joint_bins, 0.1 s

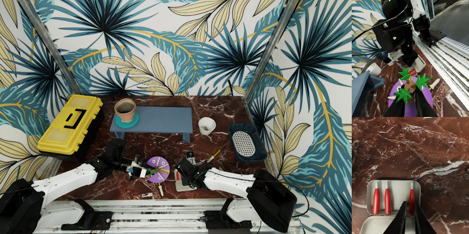R joints 50 76 29 -25 17 42, 192 -150 18, 41 5 -91, 11 -99 0, 16. L joints -33 71 30 3 56 63, 167 29 148, -10 -93 -34, -85 26 -46, 16. Camera -115 -56 882, 62 -2 -78, -1 -100 2

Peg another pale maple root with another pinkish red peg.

129 128 128 128 129 129 36 128 128 128 128 128 128 0
